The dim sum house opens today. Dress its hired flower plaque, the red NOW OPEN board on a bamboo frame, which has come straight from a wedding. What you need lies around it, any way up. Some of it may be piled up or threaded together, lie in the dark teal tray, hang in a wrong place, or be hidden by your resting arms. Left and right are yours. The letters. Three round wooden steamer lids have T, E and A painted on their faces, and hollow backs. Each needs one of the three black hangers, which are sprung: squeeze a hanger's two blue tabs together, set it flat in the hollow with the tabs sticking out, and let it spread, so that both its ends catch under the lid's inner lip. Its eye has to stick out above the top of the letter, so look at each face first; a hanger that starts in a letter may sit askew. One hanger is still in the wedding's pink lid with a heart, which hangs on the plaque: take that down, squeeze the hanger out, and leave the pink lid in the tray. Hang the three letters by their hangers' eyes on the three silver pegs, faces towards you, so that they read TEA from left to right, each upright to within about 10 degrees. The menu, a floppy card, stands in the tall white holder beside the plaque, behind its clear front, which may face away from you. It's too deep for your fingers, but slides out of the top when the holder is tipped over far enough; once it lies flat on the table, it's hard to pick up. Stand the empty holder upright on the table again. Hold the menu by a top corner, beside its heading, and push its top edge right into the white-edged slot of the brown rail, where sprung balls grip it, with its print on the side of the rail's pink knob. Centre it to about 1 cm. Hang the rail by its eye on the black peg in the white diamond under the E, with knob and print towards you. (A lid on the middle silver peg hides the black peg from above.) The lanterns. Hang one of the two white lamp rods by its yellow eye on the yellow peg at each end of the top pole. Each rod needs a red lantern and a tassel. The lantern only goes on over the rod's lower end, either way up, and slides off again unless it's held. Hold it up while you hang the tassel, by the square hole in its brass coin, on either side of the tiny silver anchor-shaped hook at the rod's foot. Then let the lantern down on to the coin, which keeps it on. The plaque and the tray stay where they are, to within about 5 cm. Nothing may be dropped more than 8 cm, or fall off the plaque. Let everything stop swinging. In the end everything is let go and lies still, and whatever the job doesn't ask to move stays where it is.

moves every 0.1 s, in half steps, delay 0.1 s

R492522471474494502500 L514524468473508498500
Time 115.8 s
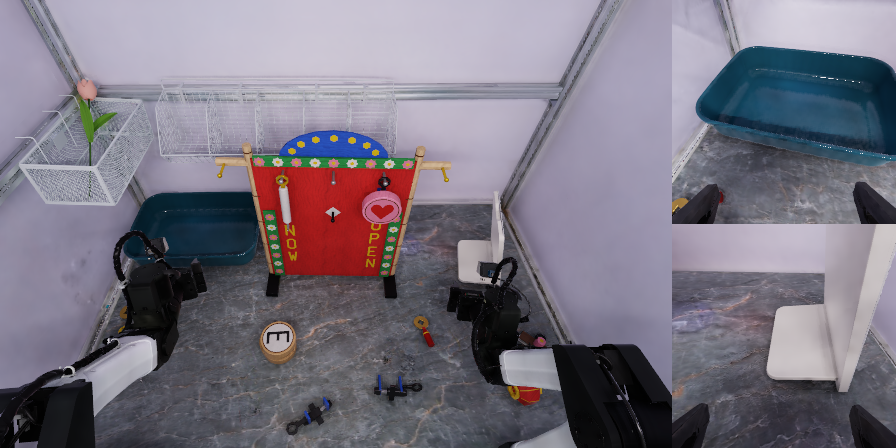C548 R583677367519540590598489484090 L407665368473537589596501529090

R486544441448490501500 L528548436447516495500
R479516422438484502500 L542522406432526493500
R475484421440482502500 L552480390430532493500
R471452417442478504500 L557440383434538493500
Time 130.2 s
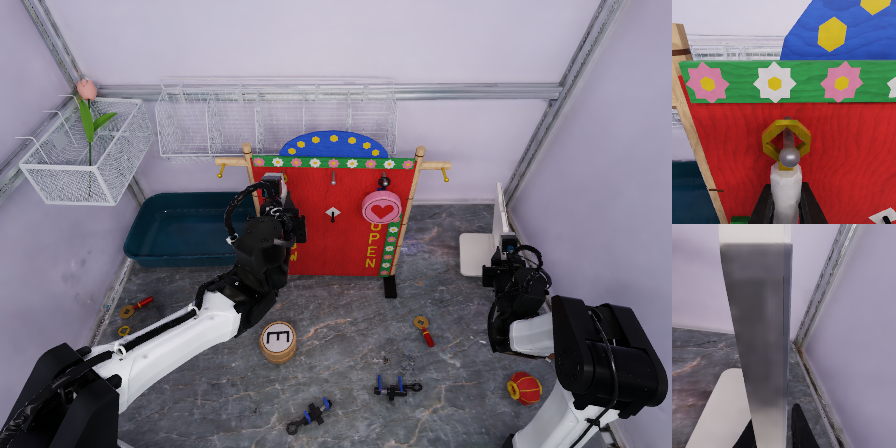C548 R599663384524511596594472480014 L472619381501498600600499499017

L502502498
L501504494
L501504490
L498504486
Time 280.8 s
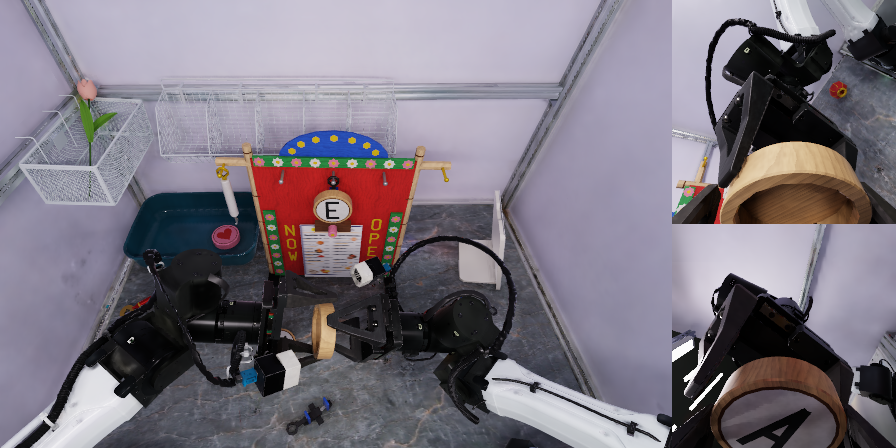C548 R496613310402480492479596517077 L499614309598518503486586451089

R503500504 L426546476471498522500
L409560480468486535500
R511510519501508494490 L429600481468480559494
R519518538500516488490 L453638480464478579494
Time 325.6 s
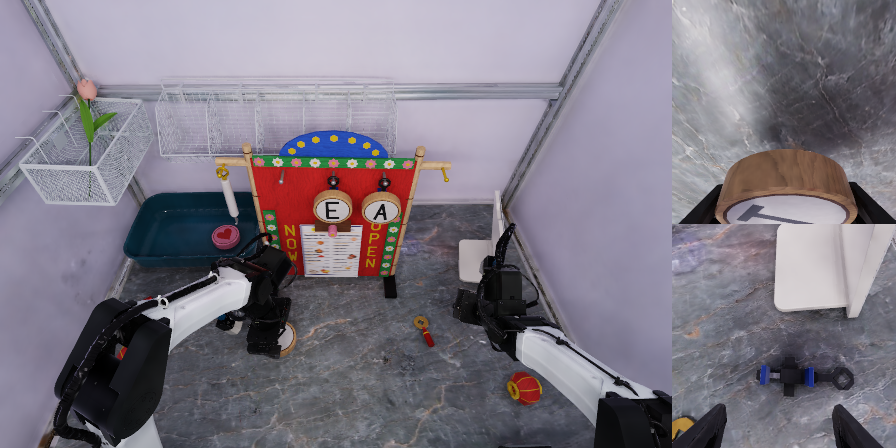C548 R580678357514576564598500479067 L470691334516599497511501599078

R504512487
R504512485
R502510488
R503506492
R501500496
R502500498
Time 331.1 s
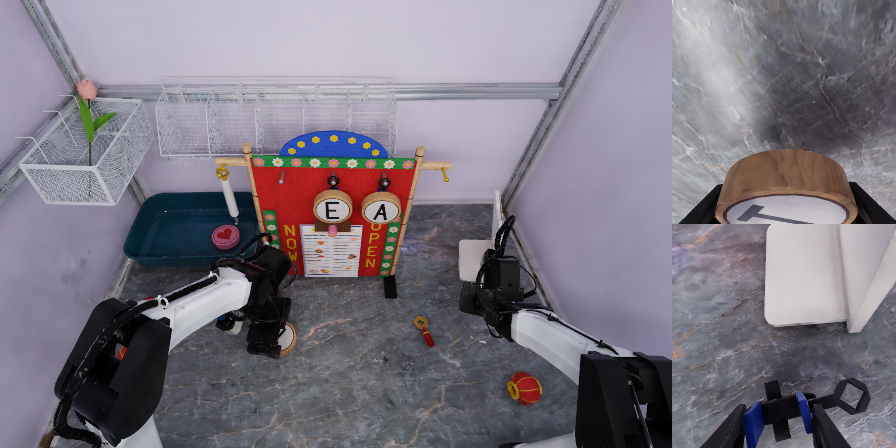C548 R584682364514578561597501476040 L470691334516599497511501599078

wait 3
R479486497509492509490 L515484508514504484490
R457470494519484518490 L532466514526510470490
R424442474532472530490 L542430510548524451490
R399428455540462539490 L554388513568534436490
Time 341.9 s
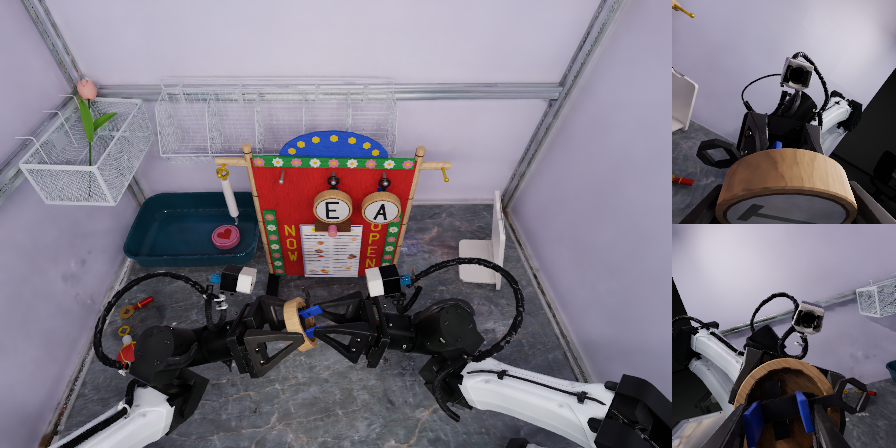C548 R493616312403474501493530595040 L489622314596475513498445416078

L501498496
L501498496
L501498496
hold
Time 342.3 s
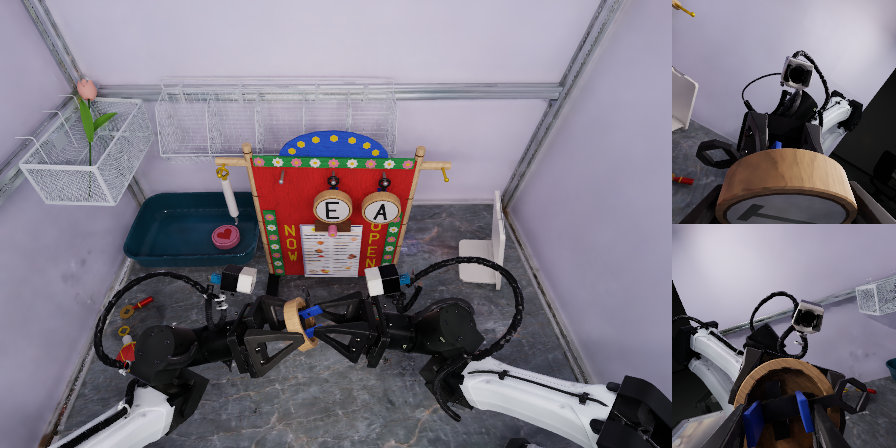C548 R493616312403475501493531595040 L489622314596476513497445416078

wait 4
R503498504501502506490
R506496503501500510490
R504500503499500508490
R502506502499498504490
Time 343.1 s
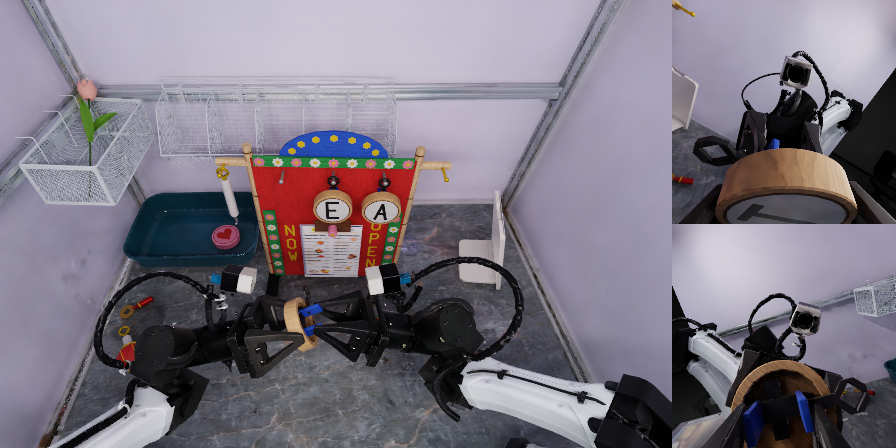C548 R493616313404474502493531595040 L489622314596476513498445416078

R504504499
R504506497
R504506497
R504506497
R504506497
R504506497
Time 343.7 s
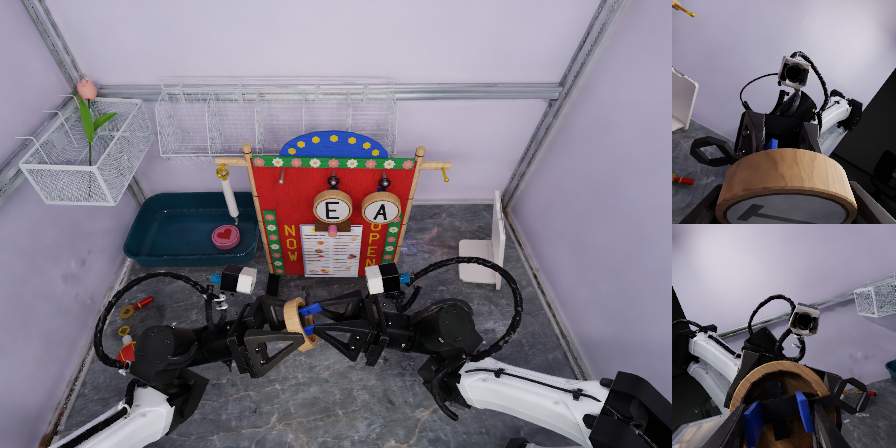C548 R493616313404473502493532595040 L489622314596475513498445416078

R504506497
R502506498
R502504498
hold
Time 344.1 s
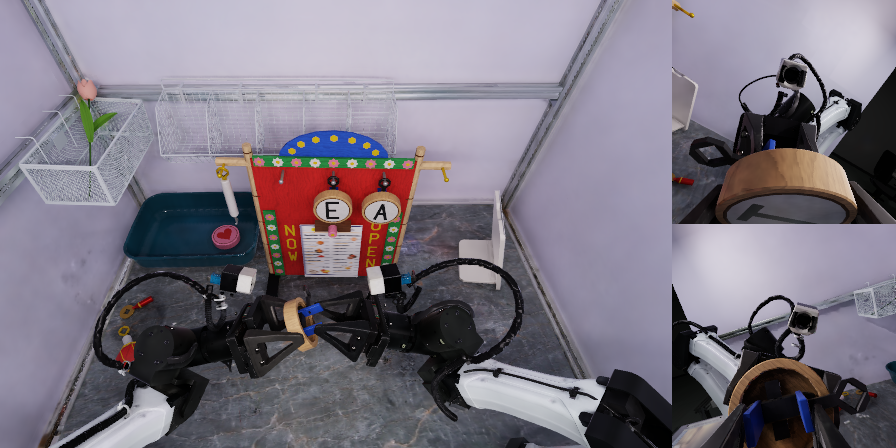C548 R493616313404472502493532595040 L489622314596475513498446416078

hold
hold
hold
hold
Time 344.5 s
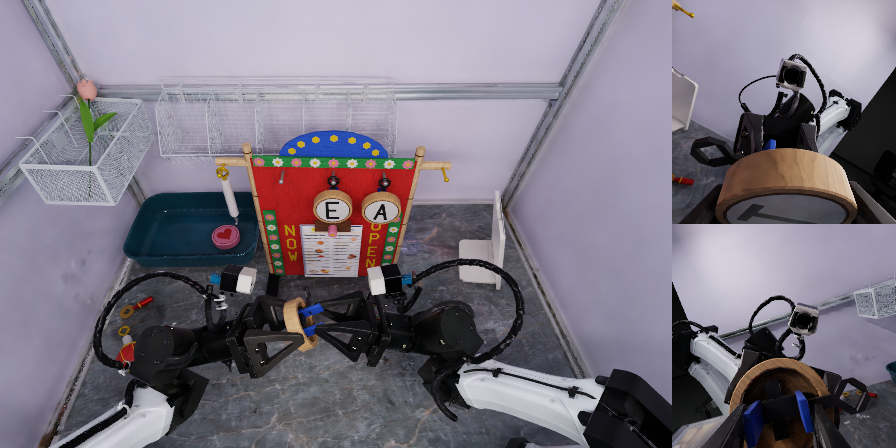C548 R494616312404472502492531595040 L489622314596475513498446416078

hold
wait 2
R496502501
R492504501
R492504499
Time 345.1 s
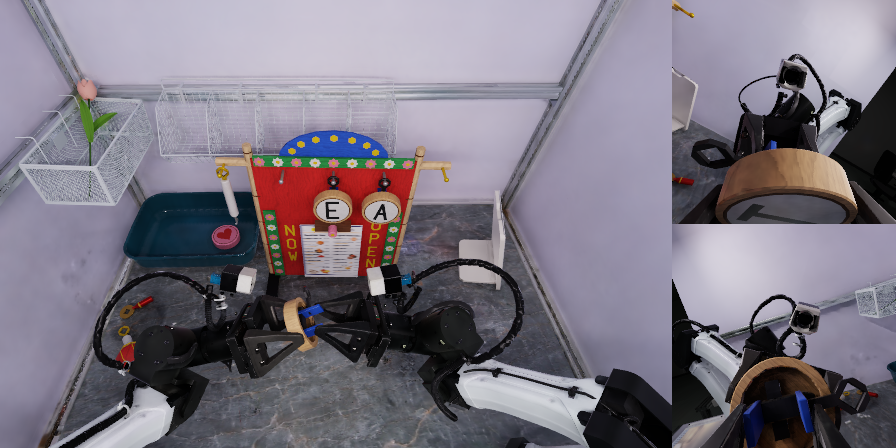C548 R493617313404473501492532594040 L489622314596475513498446416078

R494500499
R496500501
R496500501
R496500501500502500514
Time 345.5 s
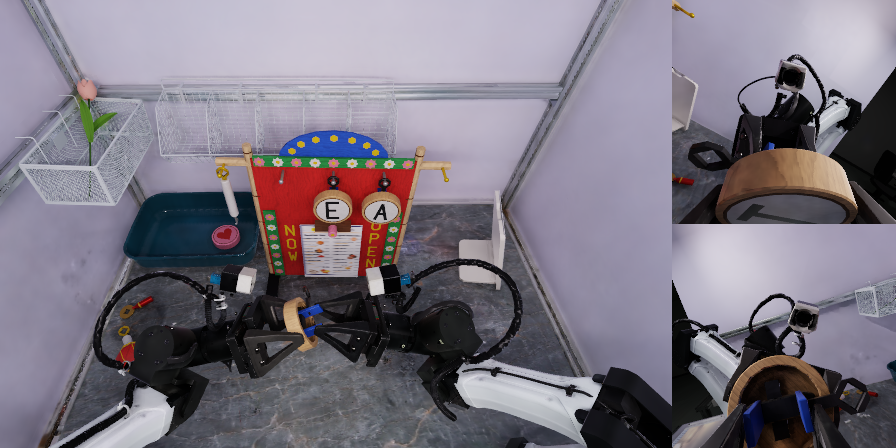C548 R493617313404472501492532595040 L489622314596475513498446416078

R496500501
hold
R498498498502502500491
R498498500502502500490
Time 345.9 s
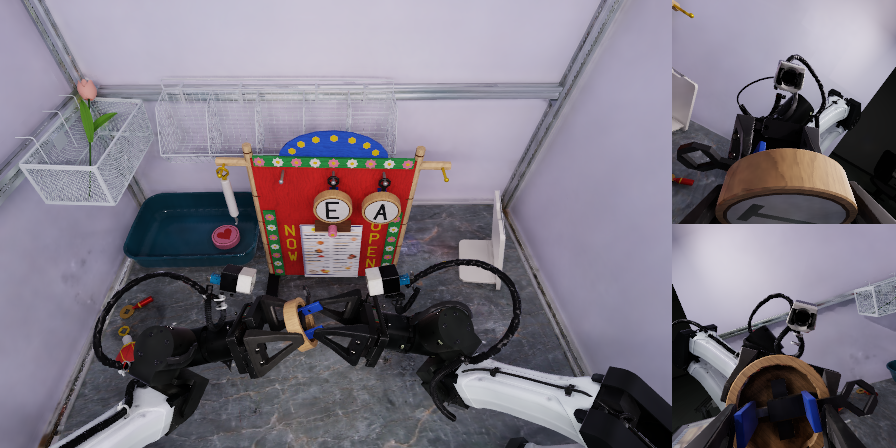C548 R493617313404472502493532594050 L489622313596475513497446416078

R498498500502500500494
hold
hold
hold
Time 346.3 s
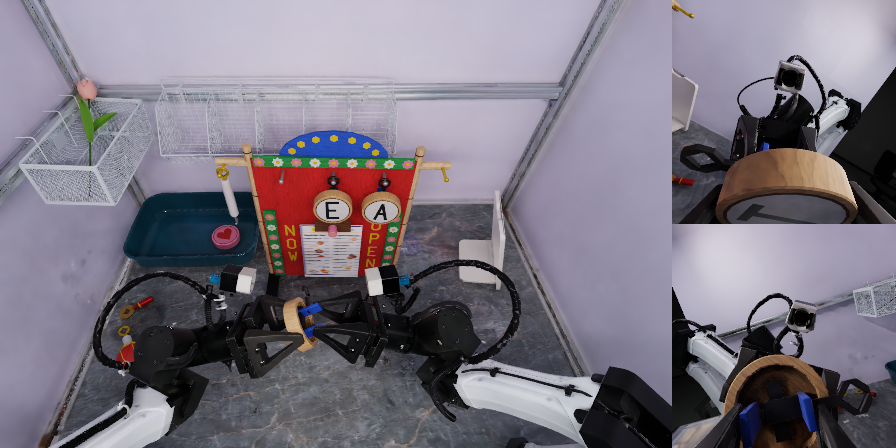C548 R493617313404472502493532595045 L489622313596475513497446416078

R500498500500500500506
R500498500500500500506
hold
hold
hold
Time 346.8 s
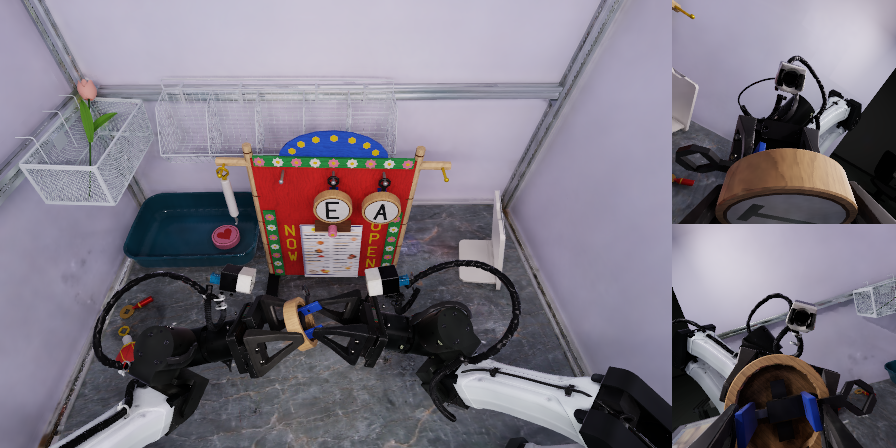C548 R493617313404472502493531595050 L489622314596475513498446416078

hold
R500498500500500500513
R500498500500500500513
R502496498500500502507
R502492498
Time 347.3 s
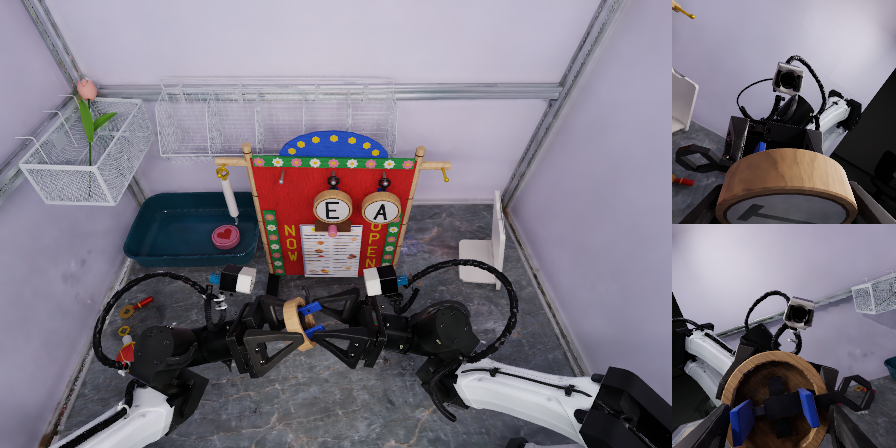C548 R493618313404474503494533594063 L489622314596475513498446416078

R502492498
R502492498
R502492498
R502492498
R502494500
hold
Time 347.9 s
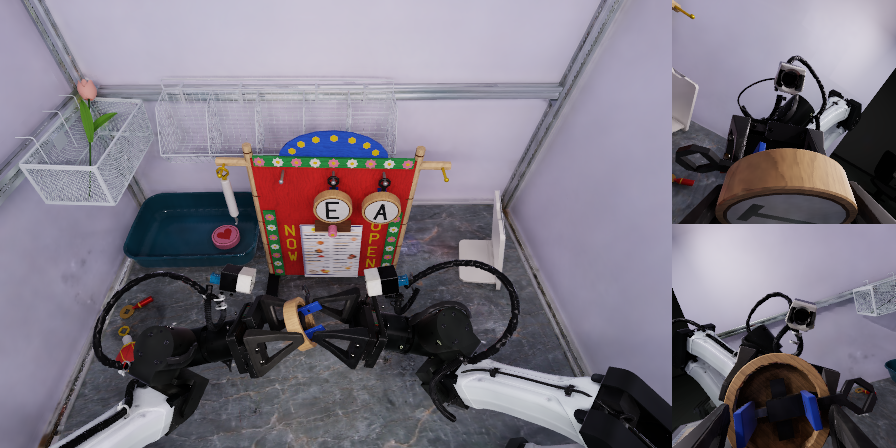C548 R493617313404473502493532595063 L489622314596475513498446416078

hold
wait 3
R515502494504496499500
R533502488506494501500
R552512485506494501500
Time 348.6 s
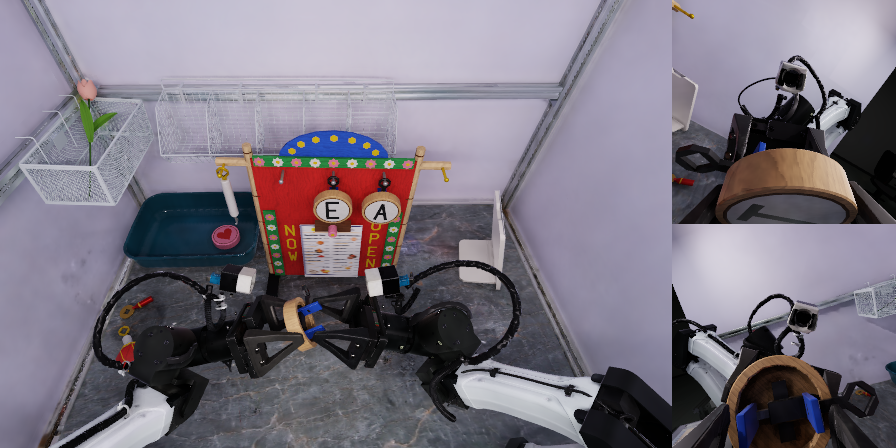C548 R494616312404471501492530595063 L489622314596475513498446416078

R571524486504494499500
R559534492497498496500 L494502529499480496490
R544534498493498495500 L485504556499458494490
R524524495493498495500 L475512582510432499490
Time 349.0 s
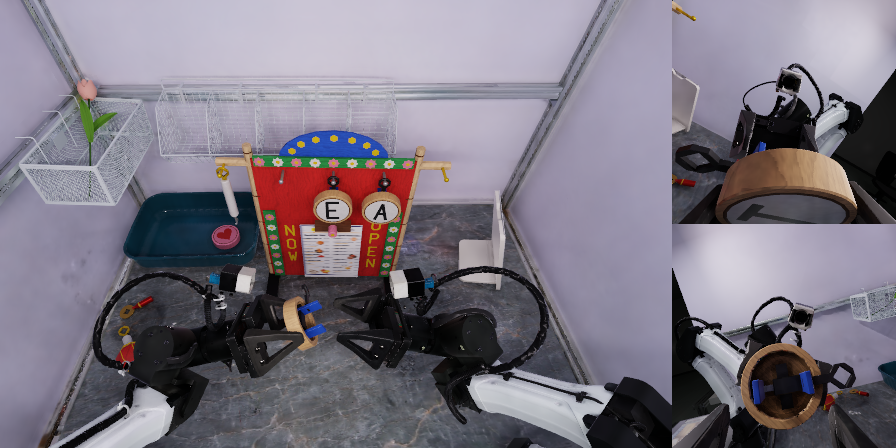C548 R503618313405470502493529595063 L489622316595474518501447415078

R513520494495496495500 L466522595517412508490
R509518493495496495500 L463530596525402521490
R507520495495498495500 L458536594529398534490
R507520495495498495500 L456538591529400547490
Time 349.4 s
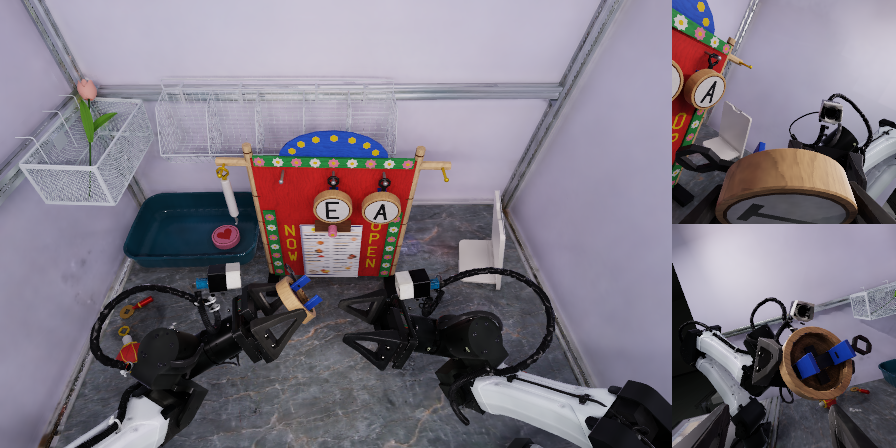C548 R504618313404470502493529595063 L485621327582472550536459416078

R505520495495498495500 L451538587528402557490
R504518497495498495500 L452528581525406565490
R502512500 L452512577528410571490
R500508500 L453500569524416575490
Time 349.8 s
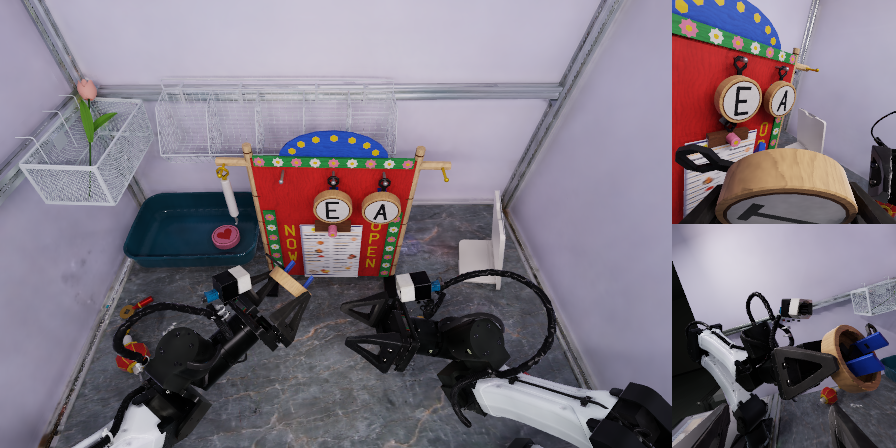C548 R505620312404472501492531595063 L480625337561483577576485436078

R500506500 L453500567521420580490
R500504500 L456508564514424585490
L460514562508428590490
L461514558504432592490
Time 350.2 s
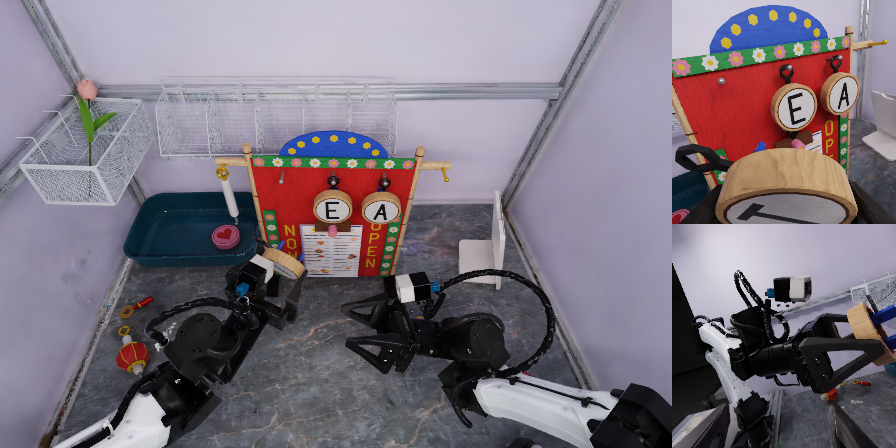C548 R505621312404473501493532595063 L476623345536492593591523466078

L461510554500436593490
L463508551496440593490
L464506547494442594490
L472504546490448592490
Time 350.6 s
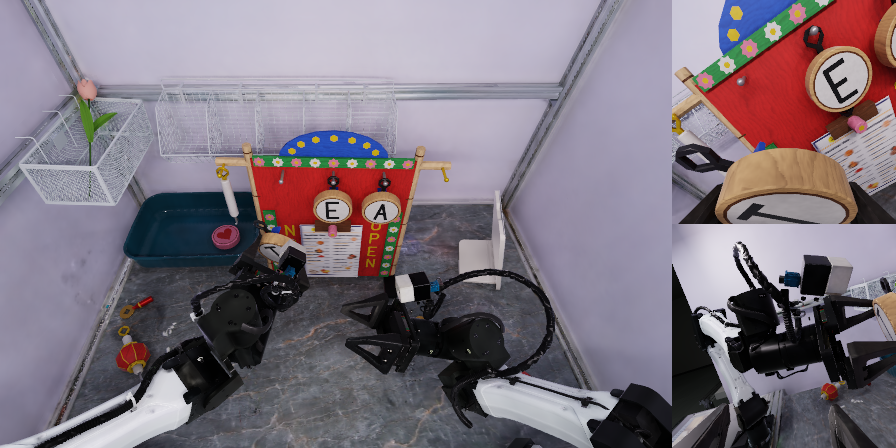C548 R505621312404473501493532595063 L473622352514500599582557489078

L478502545488454592490
L490498560490466576490
L497496571492476562490
L499500569493486541490
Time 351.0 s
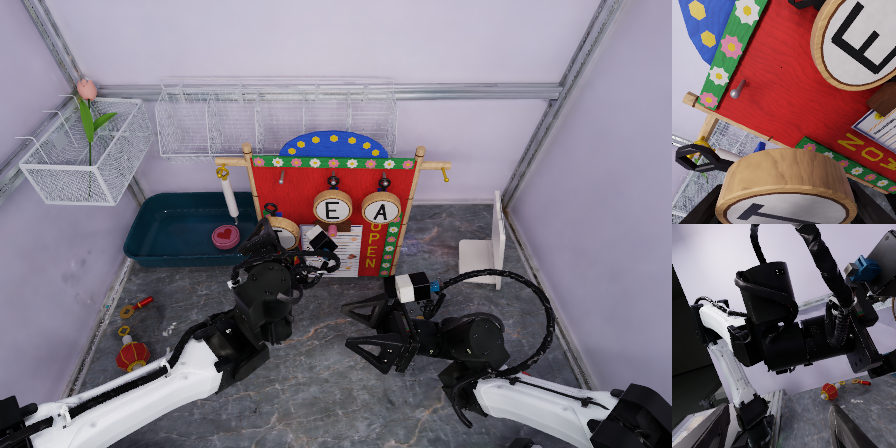C548 R505621312404473501493532595063 L473620362492505600550587500078

L492502562495490525490
L491500536498494512490
L496498519
L501500510
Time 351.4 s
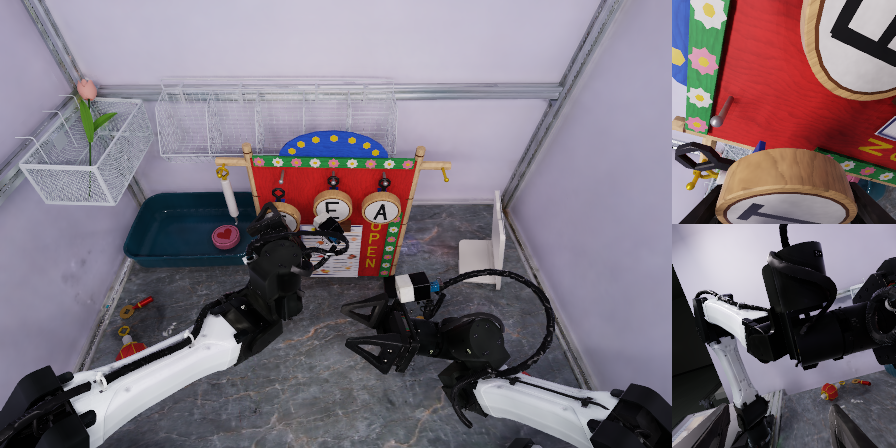C548 R505621312404473501493532595063 L471621368487505599541591500078

L503500508
L503500508
L503502508
L501504506
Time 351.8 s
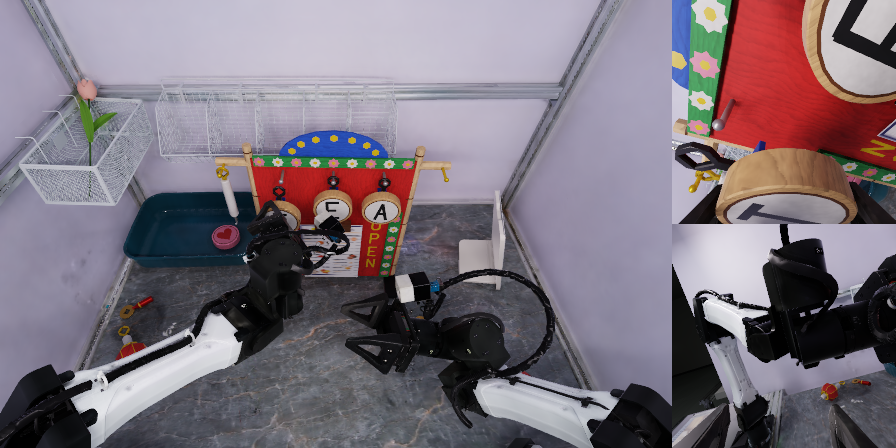C548 R505621312404473501493532595063 L472620369487505599540592500078

L501504504
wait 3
L501500506501500496490
L502502512
L504502516501498494490
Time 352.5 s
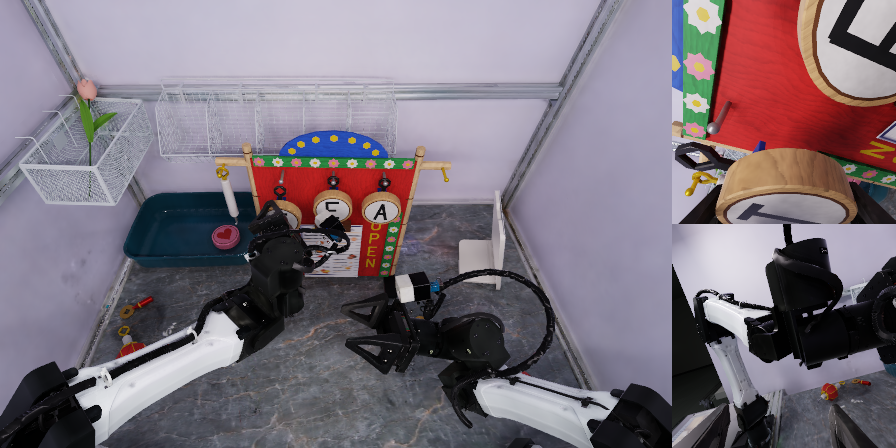C548 R505621312404473501493532595063 L472621370487506599540592500078

L502500518501498494490
L502496518501498494490
L498494514501498494490
L499496508
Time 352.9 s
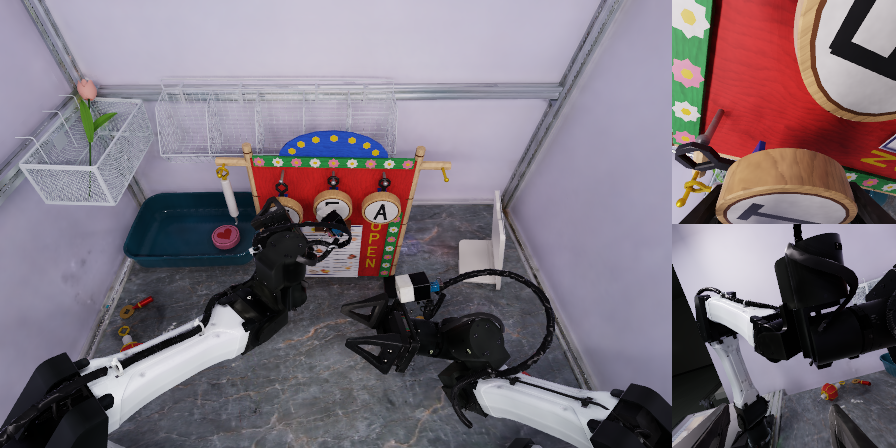C548 R505621312404473501493532595063 L472621373486506599541591500078

hold
hold
L500504500
hold
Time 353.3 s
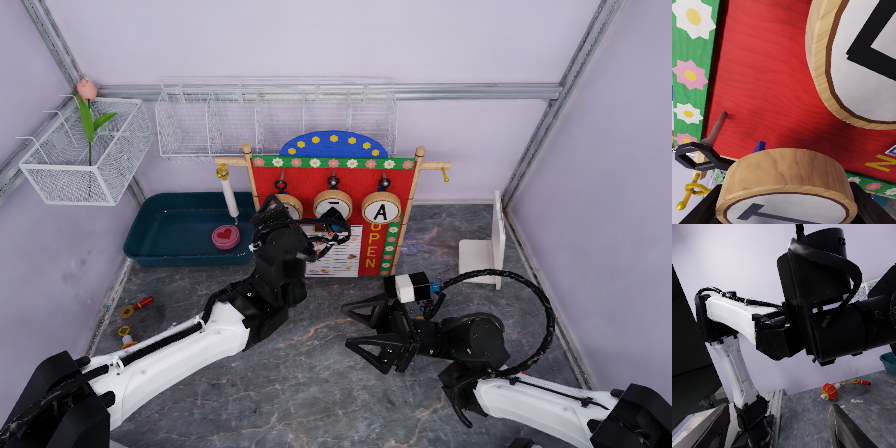C548 R505621312404473501493532595063 L472620373486506599542591501078

hold
L501502508
L502502514502502500490
L501500520
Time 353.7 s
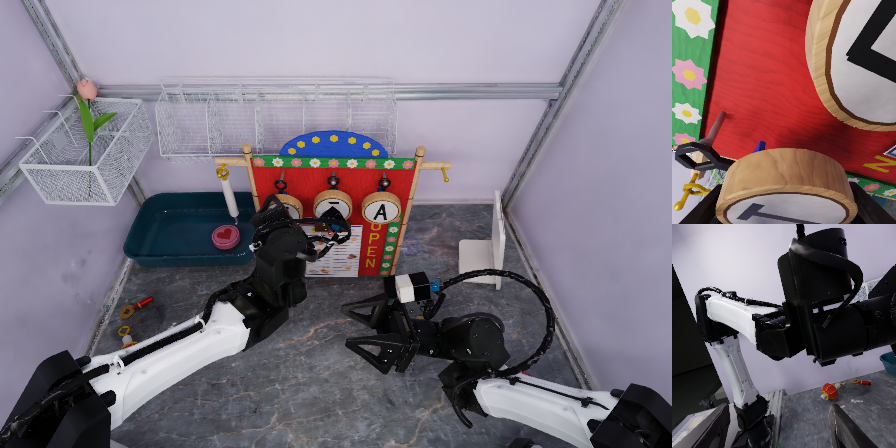C548 R505621312404473501493532595063 L472621374486506599542591500078

L501498520
L502492516
L502494514
L502494514
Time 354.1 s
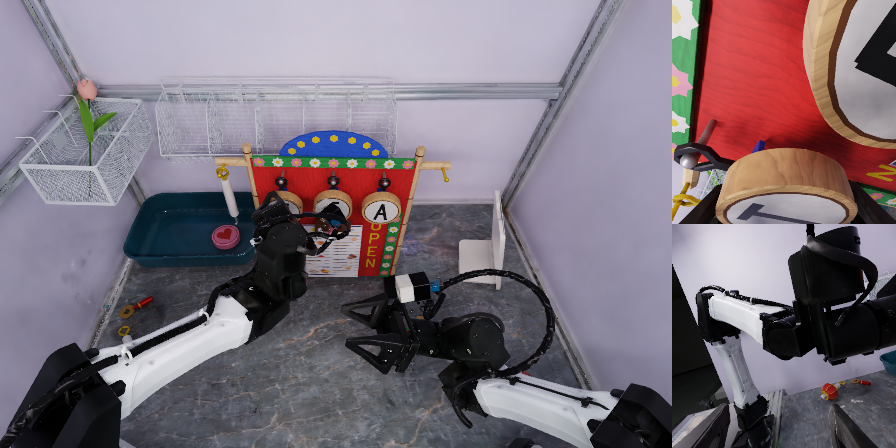C548 R505621312404473501493532595063 L472622377486506599543591500078

L502498512
L499504506
L498504502
hold
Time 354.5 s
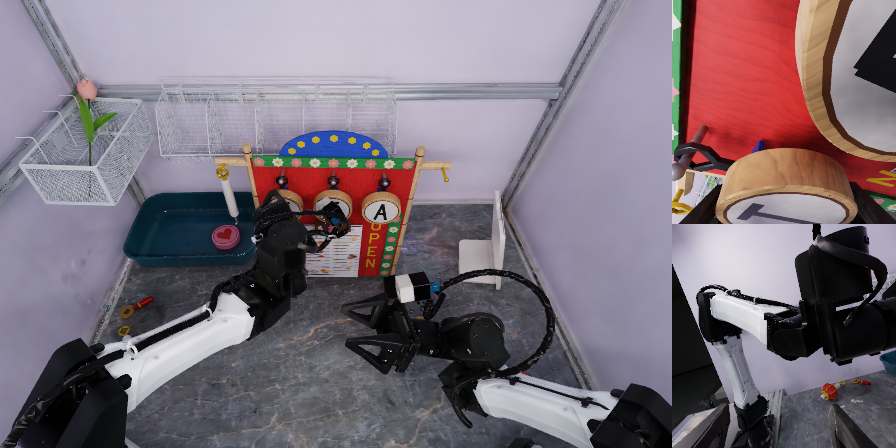C548 R505621312404473501493532595063 L472622378487506599543590500078

hold
L500504498
L500506498
L498508498
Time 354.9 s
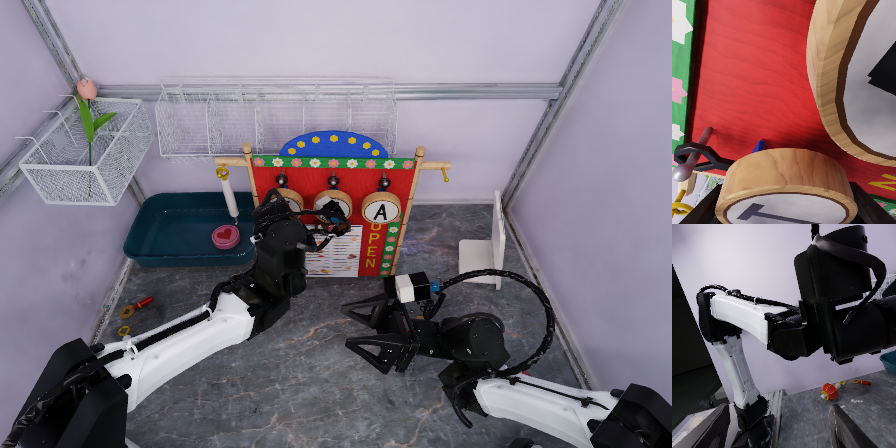C548 R505621312404473501493532595063 L472621378487505599544590501078

L498508498
L500508500
hold
hold
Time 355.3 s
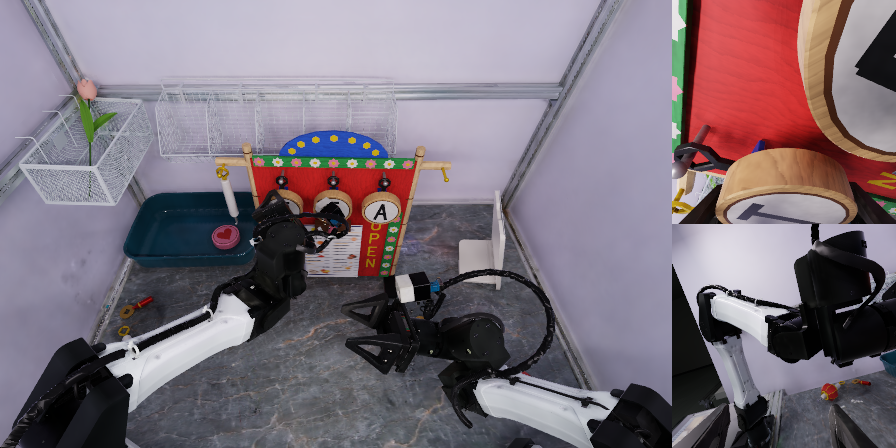C548 R505621312404473501493532595063 L472622378487505599543590501078

hold
hold
L498500500498498500514
L500500500498498500513
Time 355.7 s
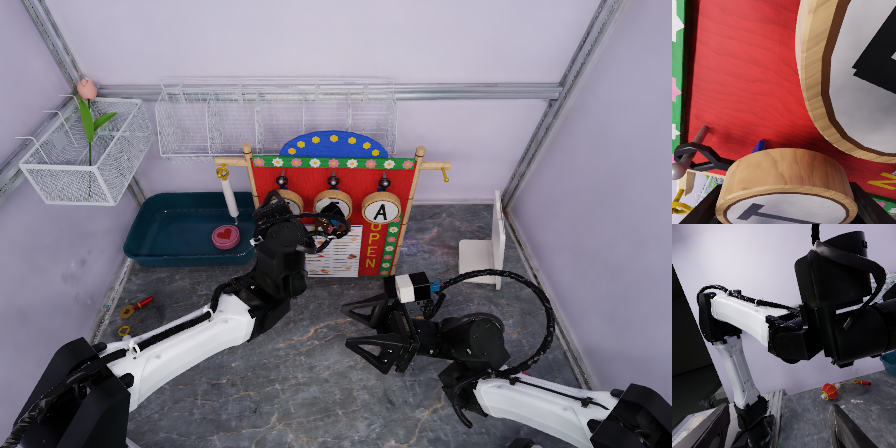C548 R505621312404473501493532595063 L472622378487505599542591501079

L500502500498498500510
hold
hold
hold
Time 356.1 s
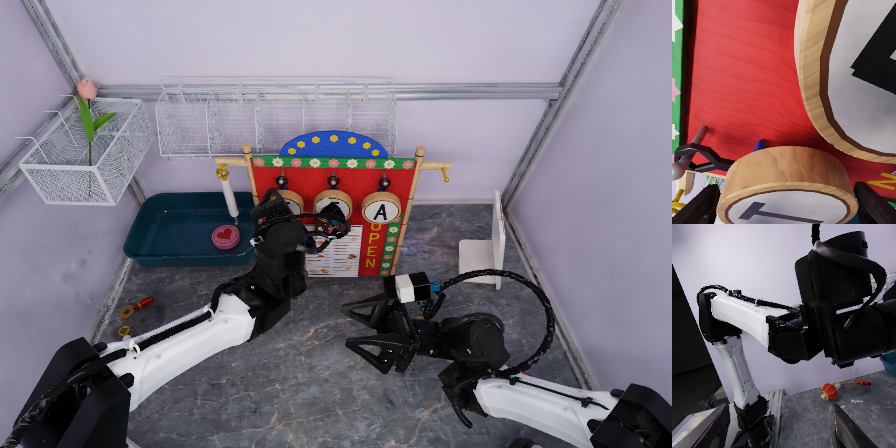C548 R505621312404473501493532595063 L472623378487505599542591501089

L497504474496496503500
L495506450495492505500
L483522416487492508500
L472534385479494509500
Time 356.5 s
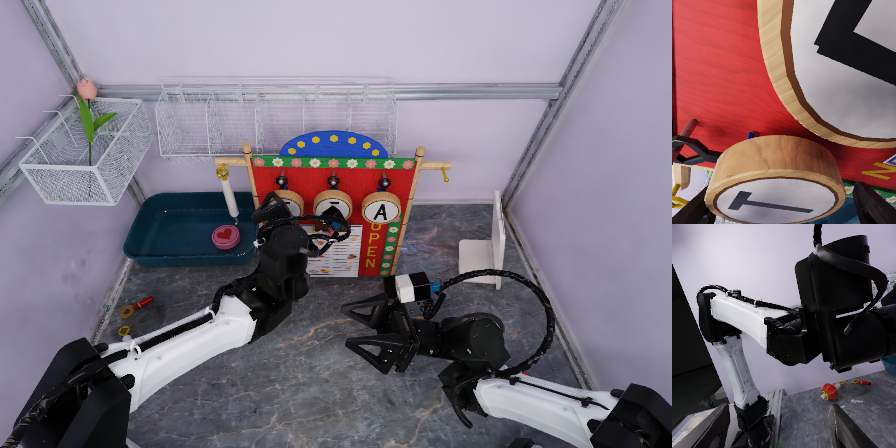C548 R505621312404473501493532595063 L472626374484509598539592498089

L428558387466488501500
L392576402457482494500
L369592415449472481500
L360606418446466473500
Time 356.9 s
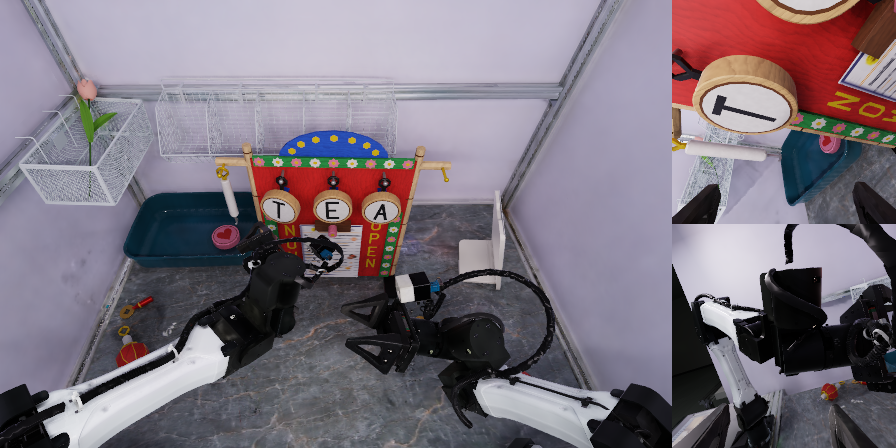C548 R505621312404473501493532595063 L461632359479525595542590485089

L368608417446462461500
L375606412447458451500
L381600413450452440500
L388596414451446434500
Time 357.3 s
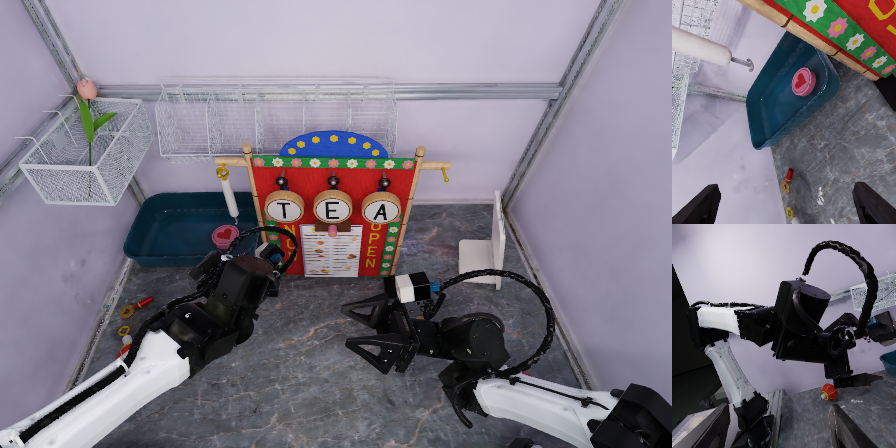C548 R505621312404473501493532595063 L440646350468552579564574478089

L394588419456440429500
L401580423460438427500
L407570428468434426500
L414562433472432427500
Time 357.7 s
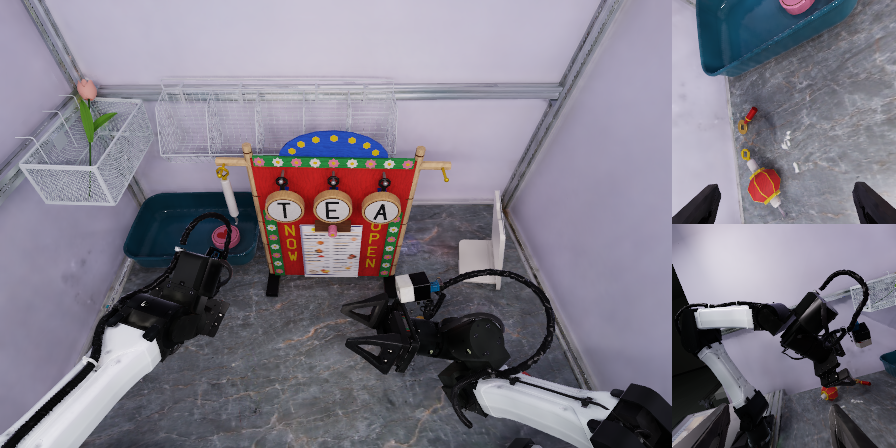C548 R505621312404473501493532595063 L421658341464575556587549491089

L419556440476432429496
L424556446477432433500
L423556452479432436500
L423554456482432440500
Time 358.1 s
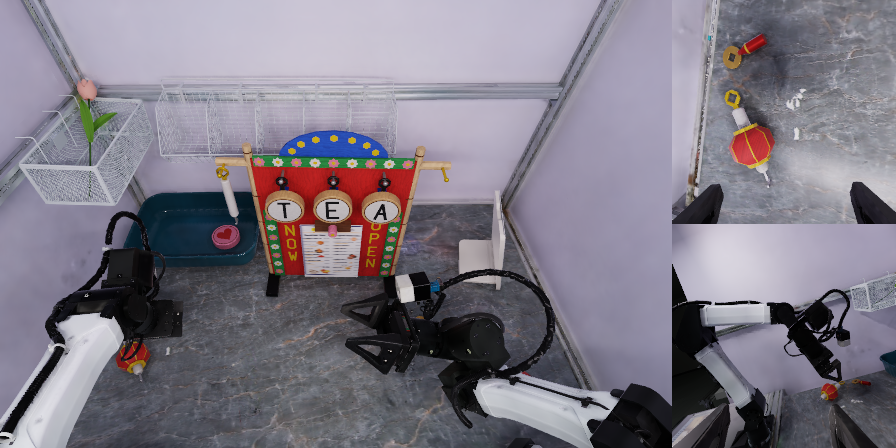C548 R505621312404473501493532595063 L401669330475592529594516531086

L431550469488440453500
L439548482493450465500
L469546492497472478500
L486542500499486490500
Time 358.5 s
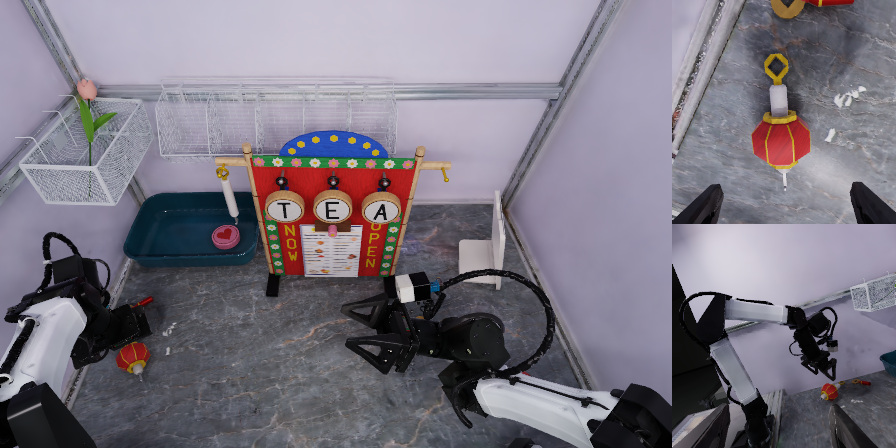C548 R505621312404473501493532595063 L388679325486598516581502558086

L500524500499496496500
L509518491497500494500
L512514484495500495500
L514512484495500495500
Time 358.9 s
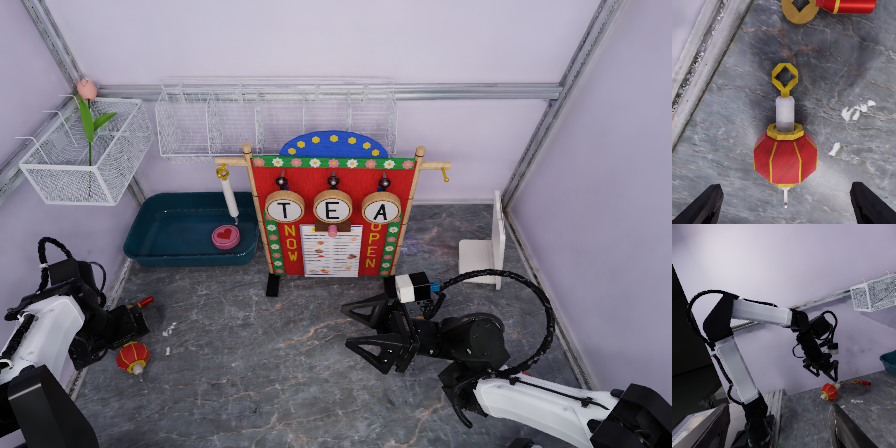C548 R505621312404473501493532595063 L387680327486598517580501560086

L512512484495500495500
L512510484495500495500
L512510484495500495500
L512510484495500495500
L510508487496500497500
L507504489
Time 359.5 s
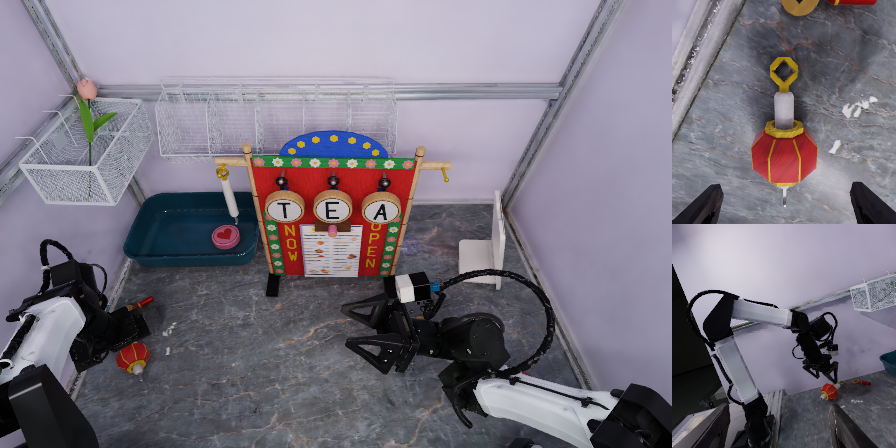C548 R505621312404473502493532595063 L388682326487598516580501560086

L505502493
L503500496
hold
hold
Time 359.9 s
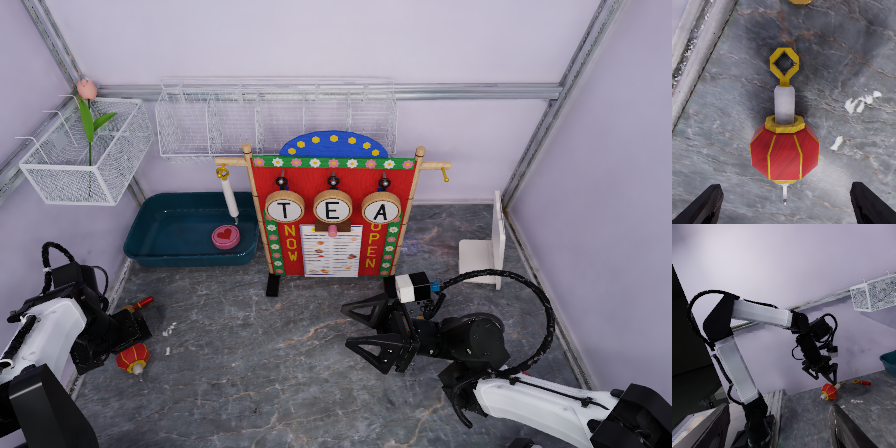C548 R505621312404473502493532595063 L388682325488598515580501560086

hold
hold
L493512511504500503500
L487528522507500505500
L485542524507500505500
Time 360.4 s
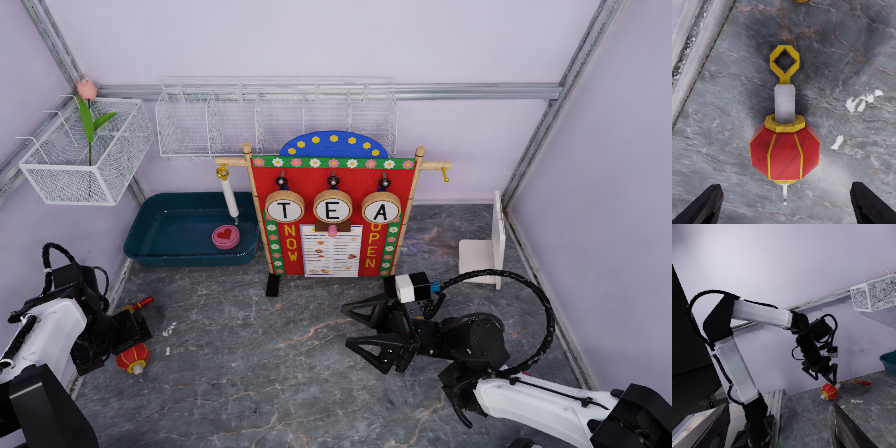C548 R505621312404473502493532595063 L389684325488598515580501560086

L485550526507500505500
L487554522
L489552520503500504500
L488544518502500502500
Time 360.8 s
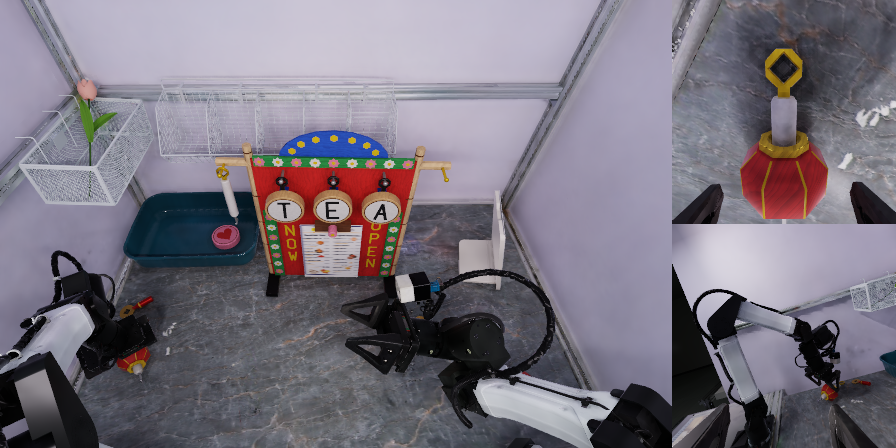C548 R505621312404473502493532595063 L388691326488598515580501560086

L490542513500500502500
L495530509
L497520504498500500500
L497510504
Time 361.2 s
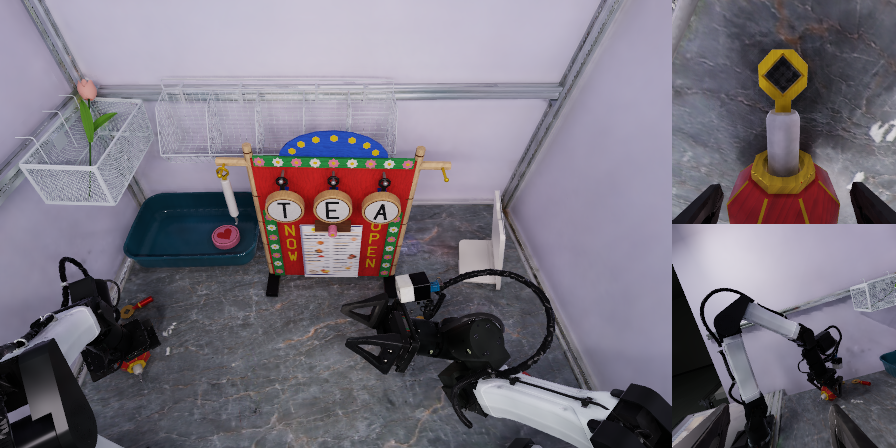C548 R505621312404473502493532595063 L388696326488598515580501560086

L495508507
L495506507500500500461
L495506507500500500461
L495506507500500500480
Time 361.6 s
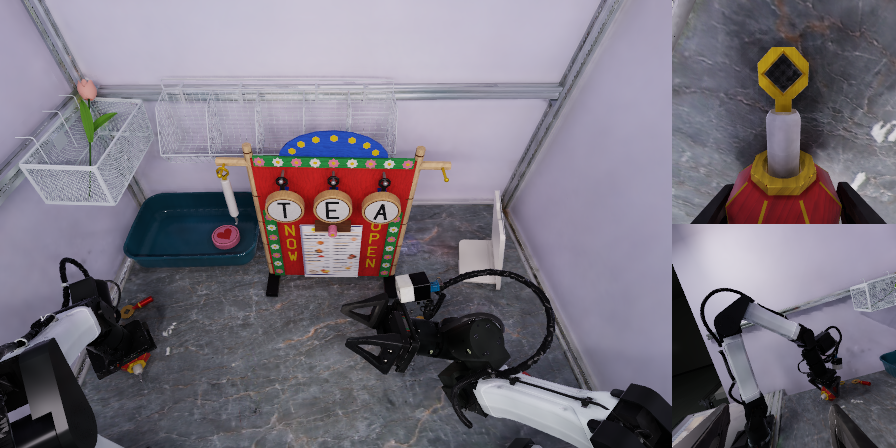C548 R505621312404473502493532595063 L388696326488598514580501560060

L495506507500500500488
L495506507500500500488
L497506506500500500487
L501492496496500499490
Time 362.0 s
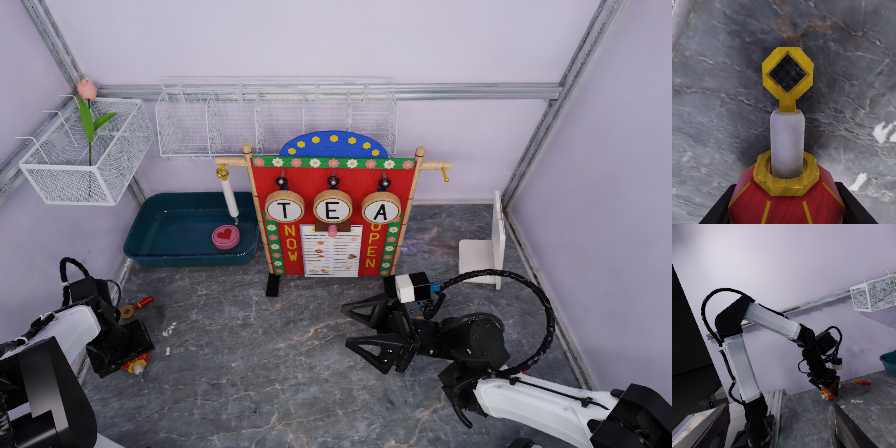C548 R505621312404473502493532595063 L388696326488598514580501560060

L508478485492500497490
L508456487494500497490
L507434489
L498426502504500501490
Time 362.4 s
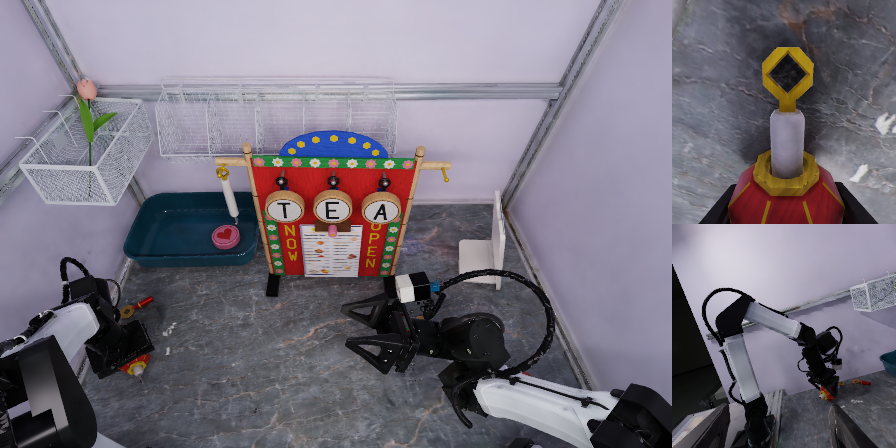C548 R505621312404473502493532595063 L389694325491599509580502560060

L495426511509500505490
L495444509509500505490
L497460506509500505490
L499470504507500505490
